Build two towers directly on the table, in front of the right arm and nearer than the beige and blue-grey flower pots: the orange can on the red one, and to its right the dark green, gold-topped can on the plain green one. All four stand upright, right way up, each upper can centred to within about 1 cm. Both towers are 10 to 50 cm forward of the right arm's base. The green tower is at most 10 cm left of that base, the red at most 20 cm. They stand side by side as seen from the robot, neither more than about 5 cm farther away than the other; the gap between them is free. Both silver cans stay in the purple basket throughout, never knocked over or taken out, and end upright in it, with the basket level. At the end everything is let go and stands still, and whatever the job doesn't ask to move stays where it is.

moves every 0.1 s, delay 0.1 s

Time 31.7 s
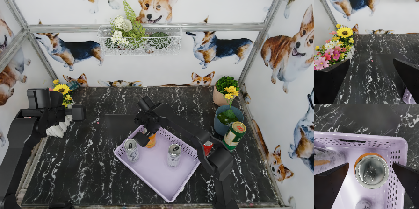C550 R487696369473594520558500581087 L409647372497562578600501503086

R500504500500501500460
R500502500499501500460
R501501500499500500460
R500500500500500500460
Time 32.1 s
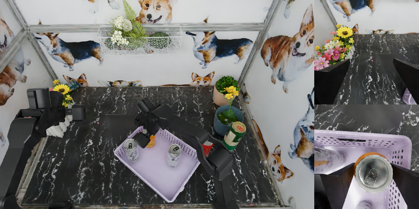C550 R487697369473594519558500581061 L409647372497562578600501503086

R500501500500500500460
R500501499500500500460
R501501500
hold
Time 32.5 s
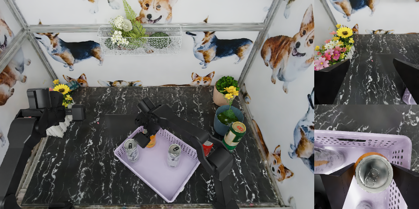C550 R487697369472594519559500581061 L409647372497562578600501503086

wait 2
R500491500
R500483499
R500467499
R499456500501502501490
